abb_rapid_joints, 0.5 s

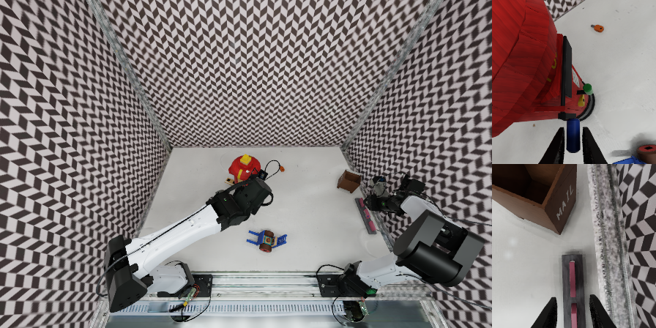R joints -41 93 58 -30 -18 -35, 312 -503 69, 49 -3 -87, -3 -100 1, 33. L joints -55 81 71 -41 -29 -9, 283 53 217, 70 -17 -69, -46 -85 -26, 18. Camera -44 66 797, 63 1 -78, 0 -100 -1
T_ROB_R: MoveAbsJ [-41.0,93.4,58.0,-29.8,-17.8,-34.9], vmax, fine, tool0;
T_ROB_R: g_MoveTo 32.5;
T_ROB_L: MoveAbsJ [-55.0,80.9,70.7,-40.8,-29.0,-9.3], vmax, fine, tool0;
T_ROB_L: g_MoveTo 18.2;

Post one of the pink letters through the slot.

T_ROB_R: g_MoveTo 32.2;
T_ROB_L: g_MoveTo 3.6;
